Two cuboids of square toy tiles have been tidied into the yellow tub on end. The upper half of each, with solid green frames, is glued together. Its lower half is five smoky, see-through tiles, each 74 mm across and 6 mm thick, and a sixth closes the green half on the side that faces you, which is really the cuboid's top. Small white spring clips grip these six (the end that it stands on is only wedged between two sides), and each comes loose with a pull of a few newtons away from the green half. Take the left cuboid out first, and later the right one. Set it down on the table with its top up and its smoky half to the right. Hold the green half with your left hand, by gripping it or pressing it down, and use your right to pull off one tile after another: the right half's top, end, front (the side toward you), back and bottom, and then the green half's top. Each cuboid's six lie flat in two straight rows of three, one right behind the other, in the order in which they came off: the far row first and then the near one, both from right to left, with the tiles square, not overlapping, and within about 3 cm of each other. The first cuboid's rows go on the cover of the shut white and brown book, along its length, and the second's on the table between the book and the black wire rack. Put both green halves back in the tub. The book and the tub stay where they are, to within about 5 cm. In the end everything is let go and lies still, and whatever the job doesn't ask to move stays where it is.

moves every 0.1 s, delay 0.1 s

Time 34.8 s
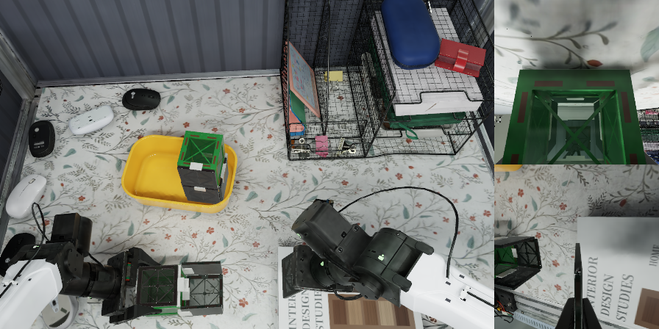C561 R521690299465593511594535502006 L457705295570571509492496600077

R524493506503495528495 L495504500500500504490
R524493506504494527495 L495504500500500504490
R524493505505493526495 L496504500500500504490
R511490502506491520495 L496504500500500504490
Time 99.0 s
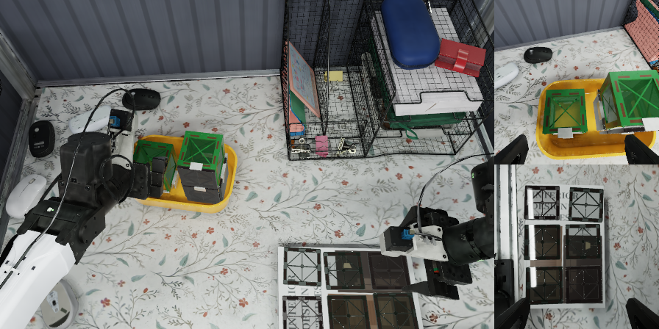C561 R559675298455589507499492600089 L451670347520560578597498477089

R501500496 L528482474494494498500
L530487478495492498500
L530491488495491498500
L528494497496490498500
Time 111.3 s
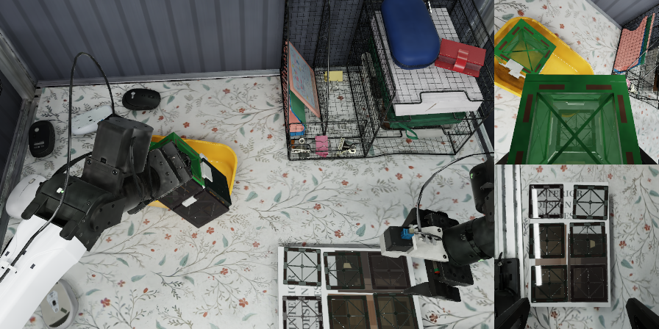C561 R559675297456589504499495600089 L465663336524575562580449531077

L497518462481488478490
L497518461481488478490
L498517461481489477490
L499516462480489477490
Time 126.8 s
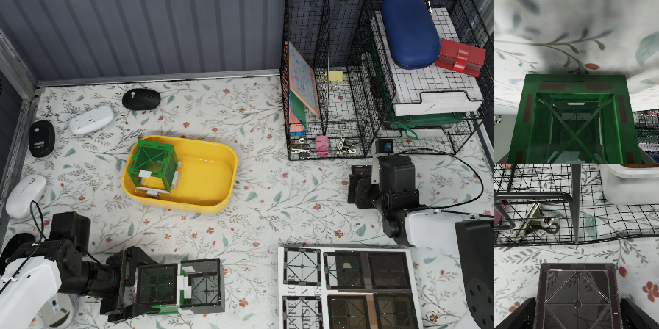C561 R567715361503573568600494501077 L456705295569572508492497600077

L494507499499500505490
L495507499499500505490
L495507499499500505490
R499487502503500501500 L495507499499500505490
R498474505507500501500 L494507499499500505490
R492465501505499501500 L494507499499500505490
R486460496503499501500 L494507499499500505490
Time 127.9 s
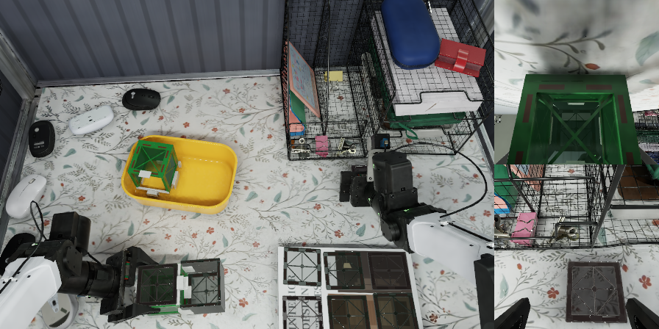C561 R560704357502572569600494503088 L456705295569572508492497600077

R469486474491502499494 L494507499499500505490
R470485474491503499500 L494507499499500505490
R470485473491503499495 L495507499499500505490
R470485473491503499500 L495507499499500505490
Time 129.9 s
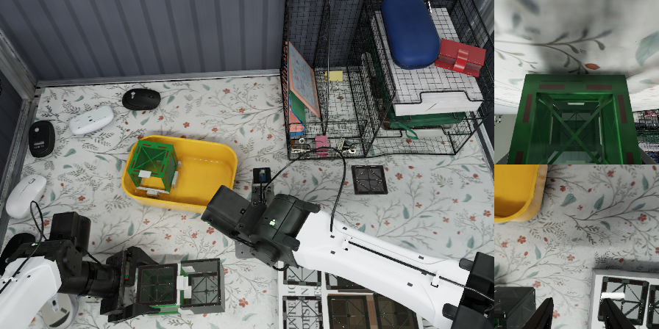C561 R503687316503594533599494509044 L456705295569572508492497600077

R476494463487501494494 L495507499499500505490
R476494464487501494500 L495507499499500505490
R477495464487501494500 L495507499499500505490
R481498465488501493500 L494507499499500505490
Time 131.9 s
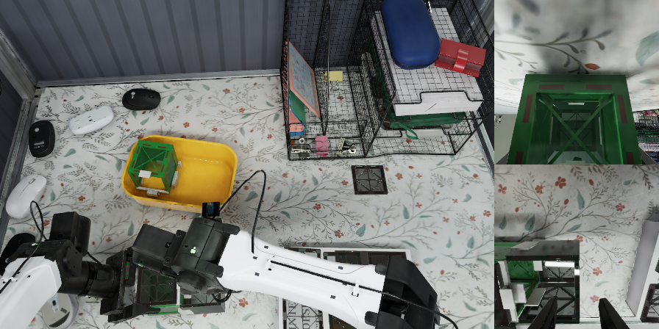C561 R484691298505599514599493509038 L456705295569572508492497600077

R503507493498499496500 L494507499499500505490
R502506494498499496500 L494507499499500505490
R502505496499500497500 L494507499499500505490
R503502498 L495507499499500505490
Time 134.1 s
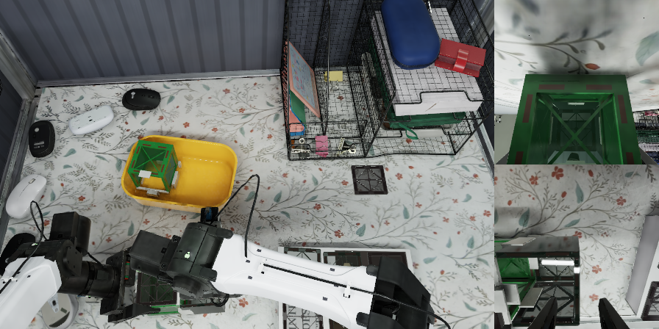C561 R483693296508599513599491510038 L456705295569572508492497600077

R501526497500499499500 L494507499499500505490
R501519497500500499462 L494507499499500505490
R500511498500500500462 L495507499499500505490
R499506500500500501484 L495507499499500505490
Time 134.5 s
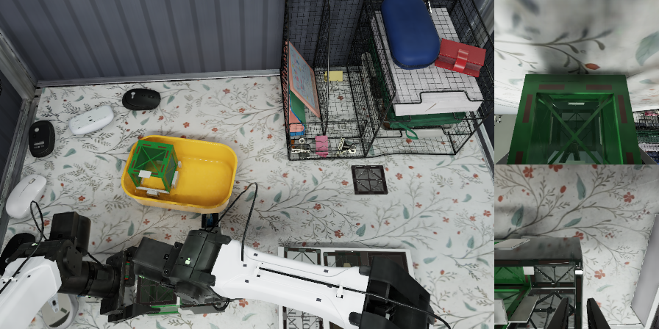C561 R484698296508599512599490510011 L456705295569572508492497600077

R500506500500500500495 L494507499499500505490
R501506500500500500495 L494507499499500505490
R501506500500500500495 L494507499499500505490
R508500502 L495507499499500505490
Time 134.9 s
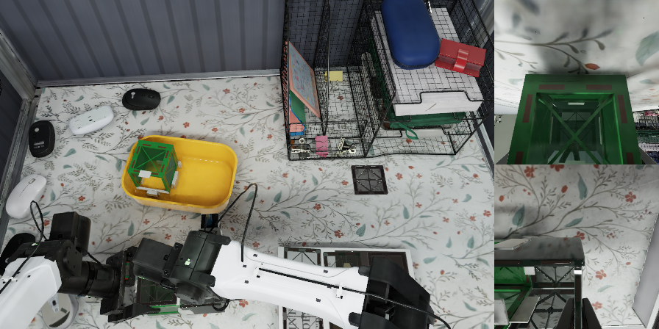C561 R483699296508599513599490510006 L456705295569572508492497600077

R515493504501499502495 L495507499499500505490
R524489506 L494507499499500505490
R531485507 L494507499499500505490
R537476512501496495495 L494507499499500505490
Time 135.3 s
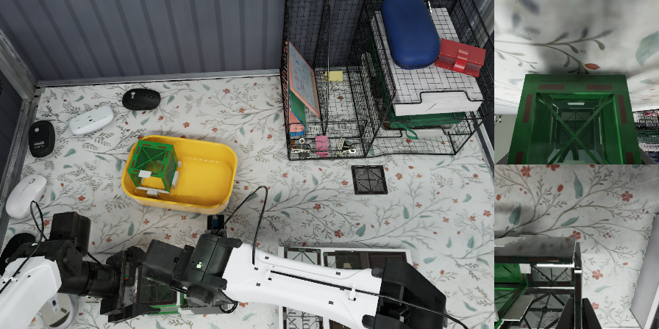C561 R487698295506599513599493511006 L456705295569572508492497600077

R538469515503492493495 L495507499499500505490
R534462521507488491495 L495507499499500505490
R532457526510485490495 L494507499499500505490
R531458530511482490495 L494507499499500505490
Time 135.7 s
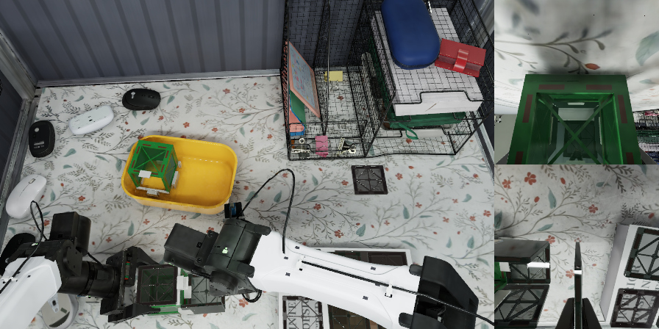C561 R496691300510598517598487517006 L456705295569572508492497600077

R530460532511480490495 L494507499499500505490
R531471533511479489495 L495507499499500505490
R529479533511478489495 L495507499499500505490
R527487533511477489495 L494507499499500505490
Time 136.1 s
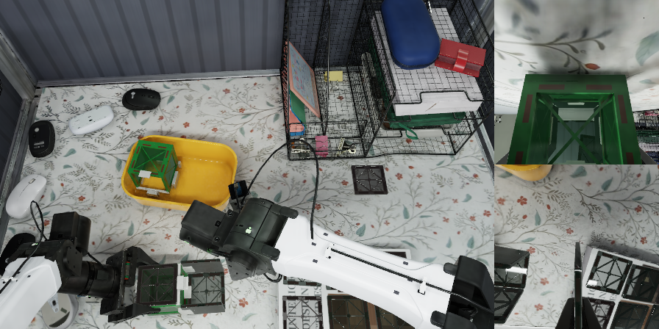C561 R504682308514595528592477532006 L456705295569572508492497600077

R525493534511476489495 L494507499499500505490
R522498536512476491495 L494507499499500505490
R520501537512475492495 L494507499499500505490
R519504537512475492495 L494507499499500505490
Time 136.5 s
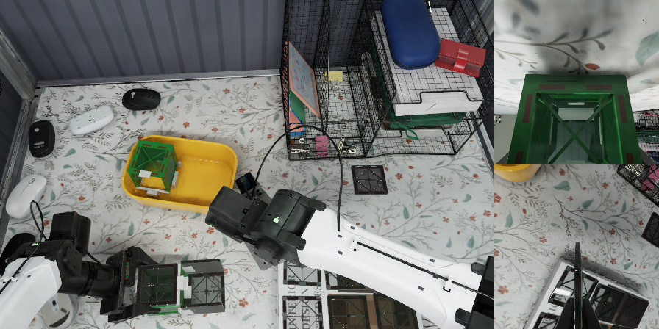C561 R513683316518591538580464548006 L456705295569572508492497600077

R516505539513475493495 L495507499499500505490
R515504540514475493495 L495507499499500505490
R515503542515475493495 L494507499499500505490
R515501543516474494495 L494507499499500505490
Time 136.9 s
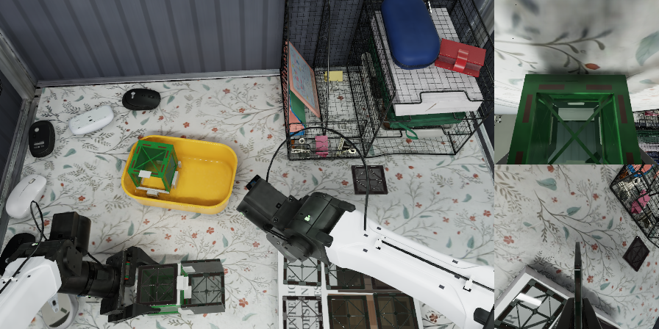C561 R522688324517586548563453562006 L456705295569572508492497600077

R514500544516474494495 L494507499499500505490
R513499545516474494495 L495507499499500505490
R511499545516474494495 L494507499499500505490
R510500544516473495495 L494507499499500505490
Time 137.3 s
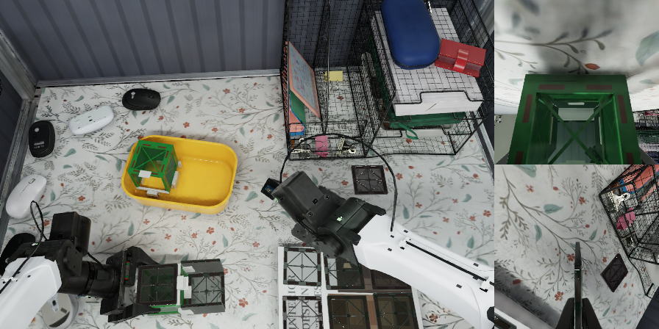C561 R531694334514580558543442569006 L456705295569572508492497600077

R509499543516472495495 L494507499499500505490
R508498544517472496495 L495507499499500505490
R506496545518472496495 L495507499499500505490
R504496543518473496495 L494507499499500505490
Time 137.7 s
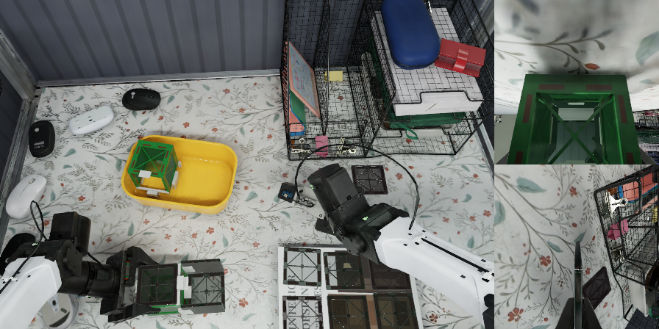C561 R539700343507574566523434572006 L456705295569572508492497600077

R501496539516474497495 L494507499499500505490
R499498533514477497495 L494507499499500505490
R496500528512481498495 L494507499499500505490
R495500523510485499495 L494507499499500505490
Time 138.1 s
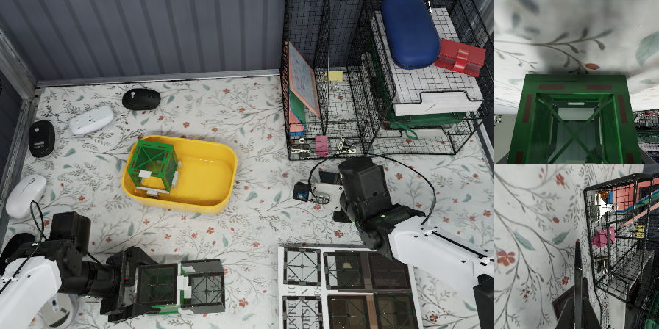C561 R544702352498567574505426567006 L456705295569572508492497600077

R494499521509488500495 L494507499499500505490
R496499518508490501495 L494507499499500505490
R496498515507492501495 L494507499499500505490
R496500512505494502495 L495507499499500505490
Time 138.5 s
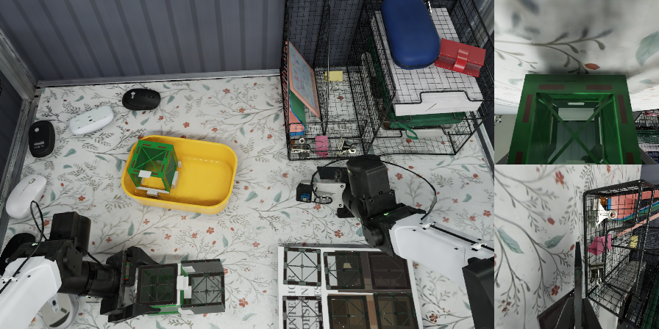C561 R544704355492564577497423564006 L456705295569572508492497600077

R495502510504496502495 L494507499499500505490
R496504509503497502495 L494507499499500505490
R497505508503498502495 L494507499499500505490
R498502507503498502495 L494507499499500505490
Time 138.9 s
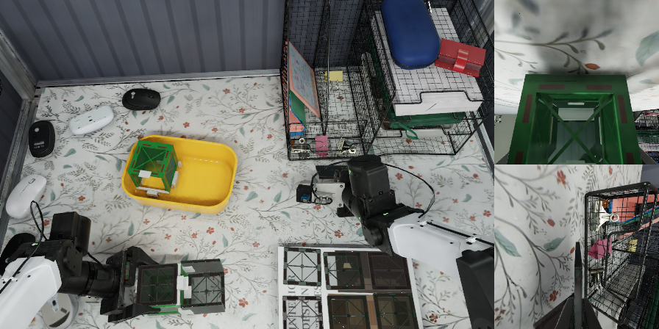C561 R544706356490563577495422563006 L456705295569572508492497600077

R498500507503498502495 L494507499499500505490
R498499506502498502495 L494507499499500505490
R498499506502498502495 L494507499499500505490
R498499506502498502495 L494507499499500505490
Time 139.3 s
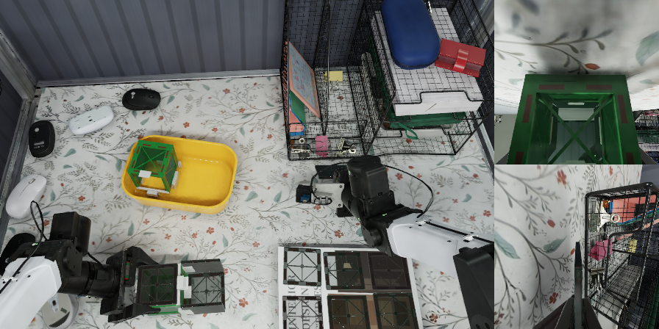C561 R544706357490562578495422562006 L456705295569572508492497600077

R498499506502498502495 L494507499499500505490
R498499505502498502495 L494507499499500505490
R498499503 L494507499499500505490
R498499502 L495507499499500505490
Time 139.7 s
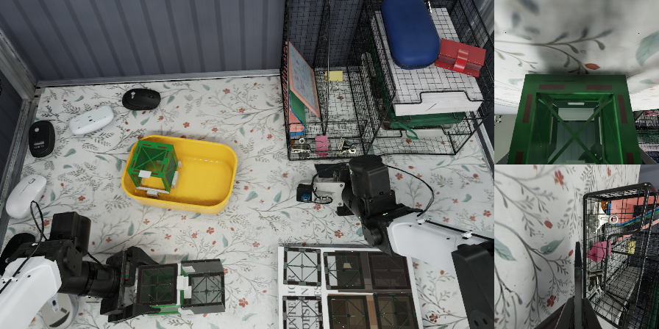C561 R543706358488561578495421561006 L456705295569572508492497600077

R499499501 L494507499499500505490
L494507499499500505490
L494507499499500505490
L494507499499500505490
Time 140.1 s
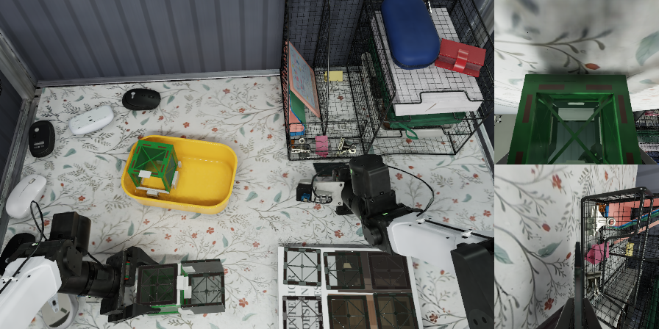C561 R543706358487561578495421561006 L456705295569572508492497600077

L494507499499500505490
L494507499499500505490
R501500500499501500540 L494507499499500505490
R501500500499501500540 L494507499499500505490
R501500500499501500540 L494507499499500505490
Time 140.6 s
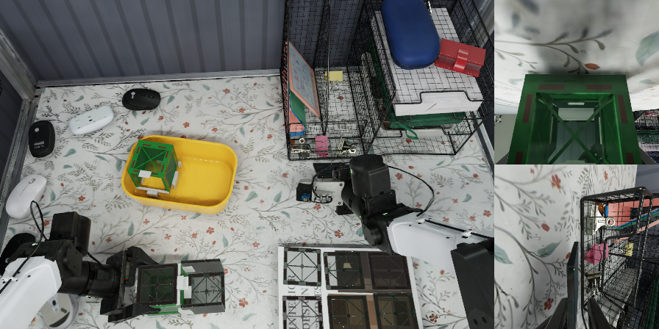C561 R543706358487561579495420560031 L456705295569572508492497600077

R501500500499501500524 L494507499499500505490
R501500500499501500517 L494507499499500505490
R501500500499501500506 L494507499499500505490
L494507499499500505490
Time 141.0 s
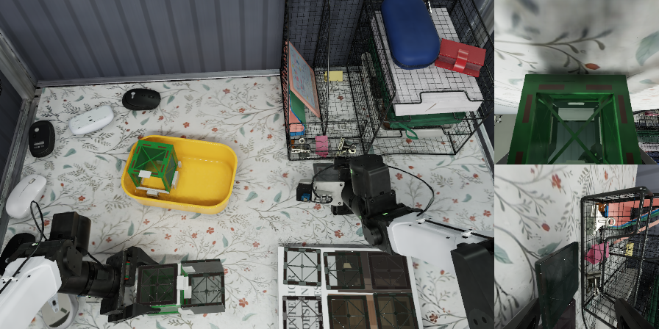C561 R543706358487561578495421561067 L456705295569572508492497600077

L494507499499500505490
L494507499499500505490
R501498491499501500500 L494507499499500505490
R501497480498502499500 L494507499499500505490
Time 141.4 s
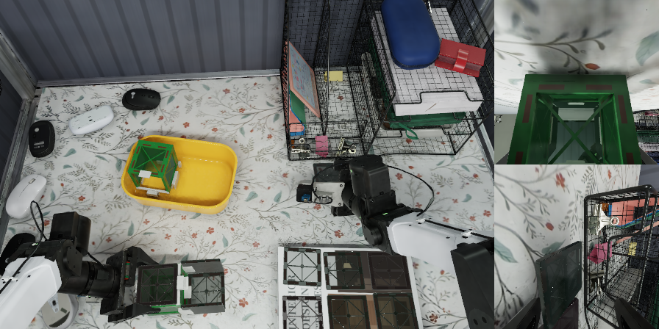C561 R543707358487562577495422562067 L456705295569572508492497600077

R500490474 L494507499499500505490
R498482470500500500500 L495507499499500505490
R487475472499500501500 L494507499499500505490
R480473473497501502500 L494507499499500505490
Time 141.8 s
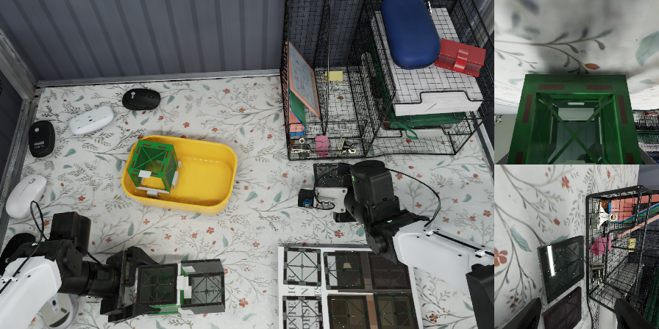C561 R543702352489562578497422562067 L456705295569572508492497600077

R474481469492500502500 L494507499499500505490
R472485468489500501500 L494507499499500505490
R473490466487500501495 L494507499499500505490
R474493464486500500495 L494507499499500505490
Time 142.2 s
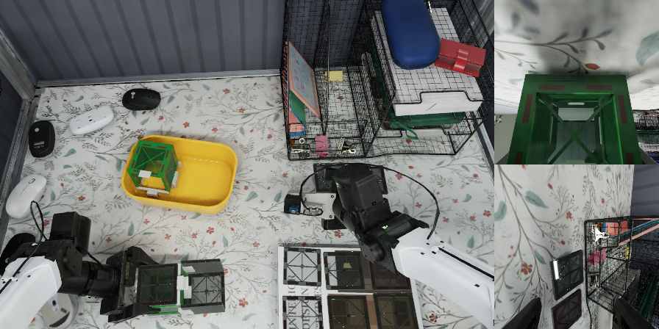C561 R534696344486566574497425566067 L456705295569572508492497600077

R475496462486500500495 L494507499499500505490
R475496462486500500500 L494507499499500505490
R475497463485499500500 L494507499499500505490
R474497464485499500500 L494507499499500505490
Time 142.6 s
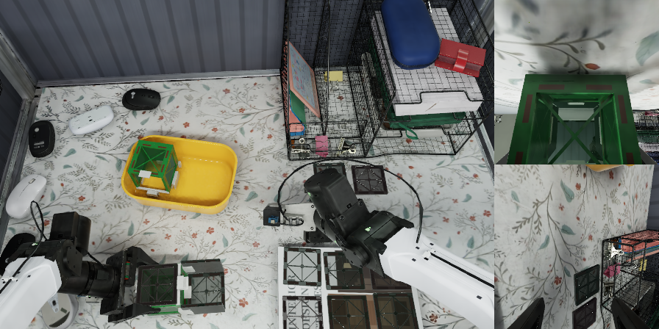C561 R524694334484575564496435576061 L456705295569572508492497600077

R473498464485499500494 L494507499499500505490
R472503462484498499494 L494507499499500505490
R473504461483498499492 L494507499499500505490
R474502461483498499495 L494507499499500505490
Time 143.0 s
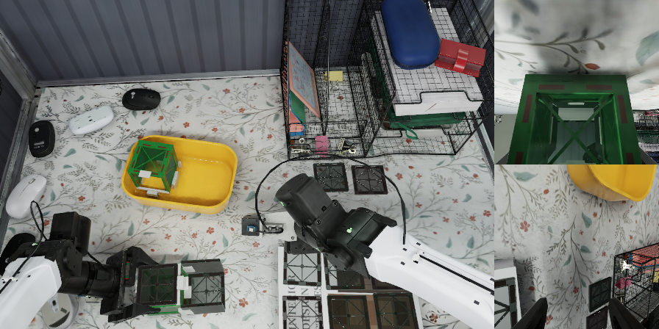C561 R514691325481582554496444583055 L456705295569572508492497600077

R473499461484498500493 L494507499499500505490
R472498461484498500495 L494507499499500505490
R472499460484498500495 L494507499499500505490
R473498460483498499500 L494507499499500505490
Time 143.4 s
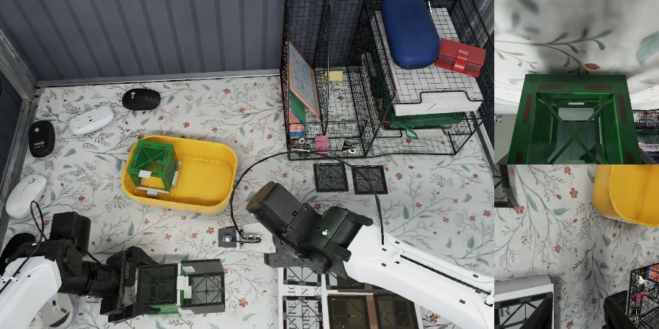C561 R504689316479588543495455589046 L456705295569572508492497600077

R473498459483498499500 L494507499499500505490
R473497459483498499500 L494507499499500505490
R474498458483498499495 L494507499499500505490
R474498458483498499495 L494507499499500505490
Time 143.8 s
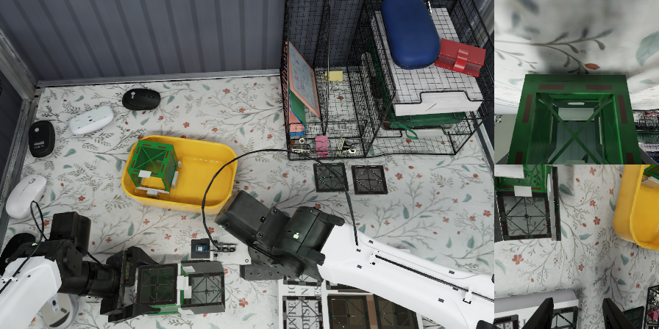C561 R493686307477592531494467594044 L456705295569572508492497600077

R474498458483498498495 L494507499499500505490
R474497458483498498500 L494507499499500505490
R474497458483498498500 L494507499499500505490
R477499460484498498500 L494507499499500505490
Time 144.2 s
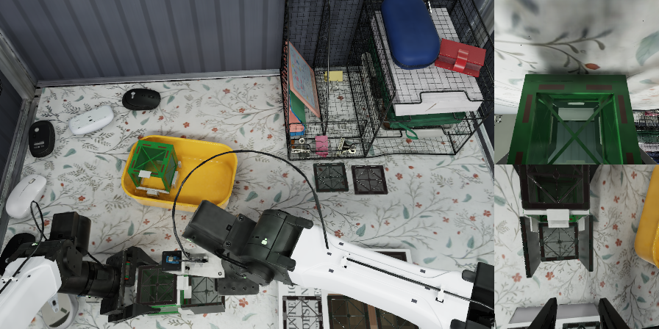C561 R482684297475595518493479598038 L456705295569572508492497600077

R486501468487498498500 L494507499499500505490
R491510474490498498500 L494507499499500505490
R494516479492498498500 L494507499499500505490
R492518481493498499500 L494507499499500505490
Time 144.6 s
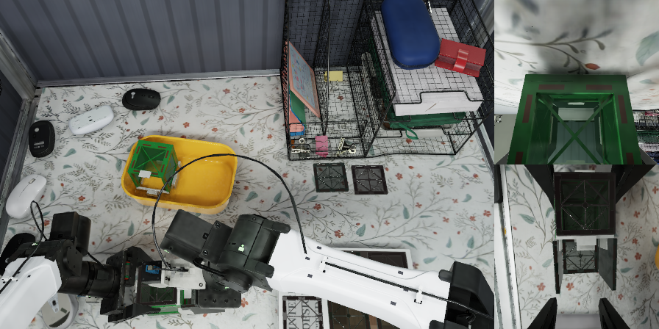C561 R477683290474596509493489599038 L456705295569572508492497600077

R491519482494497500500 L494507499499500505490
R494519485496497500500 L494507499499500505490
R498518487497497499500 L494507499499500505490
R499518488497497498500 L494507499499500505490
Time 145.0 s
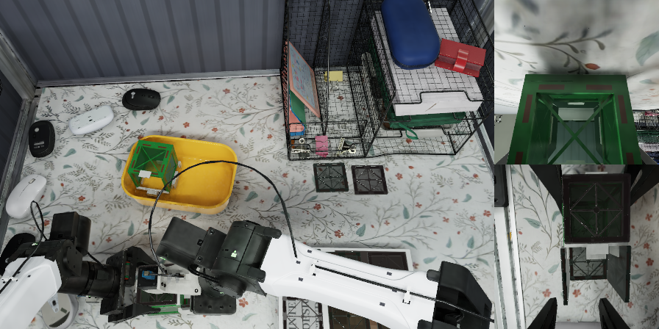C561 R475687288474596506493492599038 L456705295569572508492497600077

R500517489497497498500 L494507499499500505490
R500518489497497498500 L494507499499500505490
R501517488497497498500 L494507499499500505490
R501514489497497498500 L494507499499500505490
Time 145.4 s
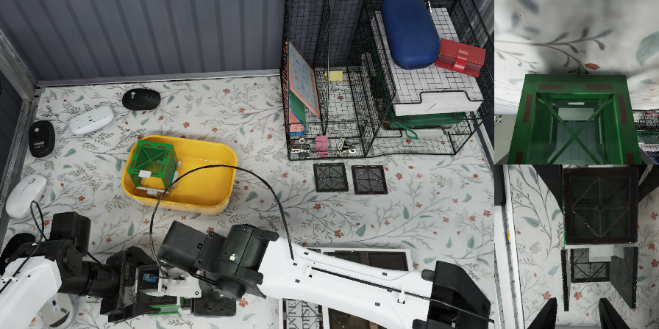C561 R475689288475597506493492599038 L456705295569572508492497600077

R500511489497497498500 L494507499499500505490
R500510489497497499500 L494507499499500505490
R500510489497497499500 L494507499499500505490
R500509489498497499500 L494507499499500505490
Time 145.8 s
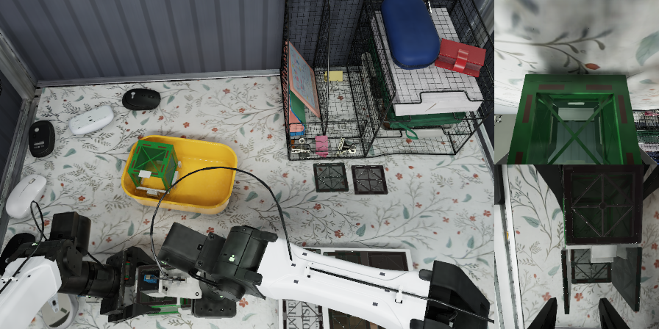C561 R475690287475597505493493599038 L456705295569572508492497600077

R501507491498498499500 L494507499499500505490
R500504495 L494507499499500505490
R501503498 L494507499499500505490
L494507499499500505490
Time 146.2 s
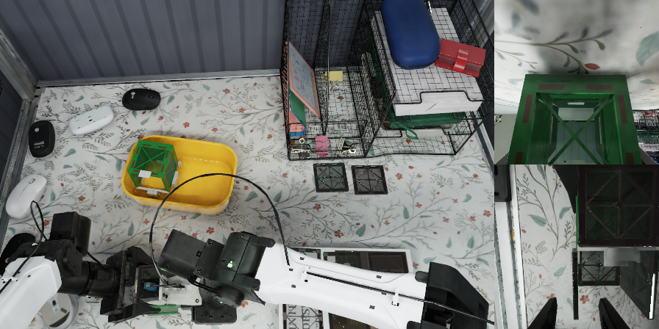C561 R475692285475597503491495599038 L456705295569572508492497600077

L494507499499500505490
L494507499499500505490
L494507499499500505490
L494507499499500505490
R497507501501500501500 L494507499499500505490
R494514502501500502500 L494507499499500505490
